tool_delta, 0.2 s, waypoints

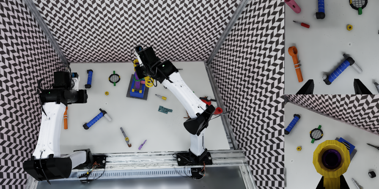R 4 633 519, -32 71 63, 89 -1 46, 18. L -313 699 378, -2 88 47, 100 0 3, 60. Camera 943, 2 87 49, 100 -2 0

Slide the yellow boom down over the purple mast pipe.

R490501511500500499482 L500500500500500500501
